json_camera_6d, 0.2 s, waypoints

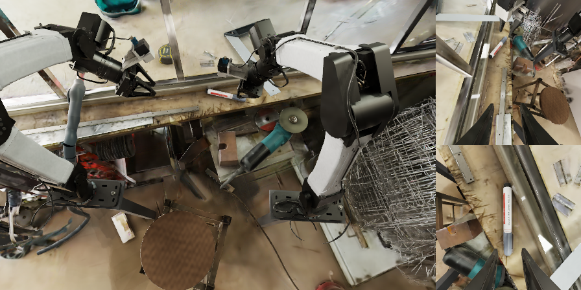R 76 -178 769, -36 22 90, 25 -91 33, 39. L -193 -165 682, 74 27 62, 20 79 -59, 43. Camera 823, 0 -37 -93
{"right": {"position": [0.076, -0.178, 0.769], "rotation": [-0.896, -0.349, -0.275, 0.254, -0.910, 0.328], "gripper": 0.039}, "left": {"position": [-0.193, -0.165, 0.682], "rotation": [0.641, -0.558, -0.528, 0.201, 0.785, -0.585], "gripper": 0.043}}

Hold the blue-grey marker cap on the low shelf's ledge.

{"right": {"position": [0.073, -0.173, 0.781], "rotation": [-0.894, -0.360, -0.268, 0.268, -0.907, 0.324], "gripper": 0.038}, "left": {"position": [-0.193, -0.165, 0.682], "rotation": [0.642, -0.564, -0.519, 0.215, 0.782, -0.584], "gripper": 0.042}}
